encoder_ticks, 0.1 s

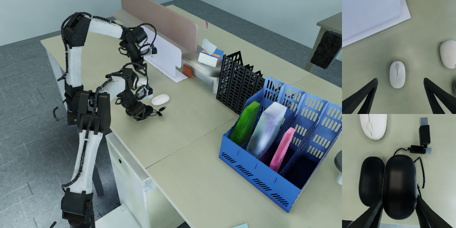R joints 62 141 125 -57 12 38, 287 156 57, 31 15 -94, 38 -92 -2, 60. L joints 25 104 76 -43 9 24, 380 456 99, 36 -1 -93, -1 -100 0, 93. Camera 159 -808 911, 21 71 -67, 96 -29 0
2751,3657,3475,1397,2182,2480,60,2332,3229,2911,1561,2153,2320,93

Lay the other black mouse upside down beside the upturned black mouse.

2745,3667,3462,1366,2195,2482,20,2338,3253,2906,1548,2133,2329,94
